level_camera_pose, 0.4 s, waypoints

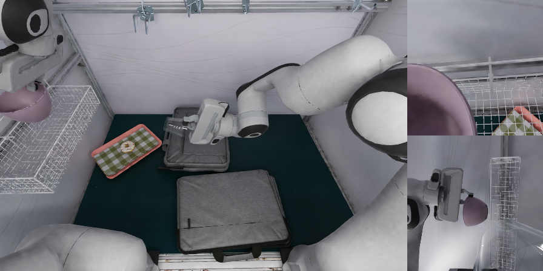R -60 454 444, -93 -30 -19, -31 95 -1, 5. L -457 297 431, -44 89 -14, -1 15 99, 5. Camera 792, 0 76 65, 100 0 0
R485614361407470481469595499005 L386574358456589486499515599005

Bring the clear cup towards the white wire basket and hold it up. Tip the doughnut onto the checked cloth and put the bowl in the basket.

R485614361407470481469595499000 L384591358456589486498515599000
